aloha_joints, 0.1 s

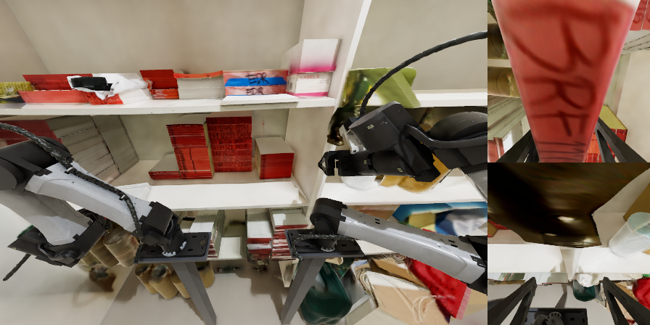R joints 53 9 52 -91 42 35, 109 -274 224, 84 0 -55, 0 -100 1, 93. L joints 94 129 35 63 79 -60, 140 559 23, 97 24 -10, 9 4 99, 65. Camera -242 12 443, 86 -1 -50, -2 -100 -2
[1.649, 2.253, 0.604, 1.107, 1.384, -1.055, 0.70, 0.930, 0.148, 0.902, -1.585, 0.737, 0.619, 1.00]

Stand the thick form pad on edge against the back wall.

[1.649, 2.253, 0.604, 1.107, 1.384, -1.056, 0.66, 0.930, 0.148, 0.902, -1.585, 0.737, 0.619, 1.00]
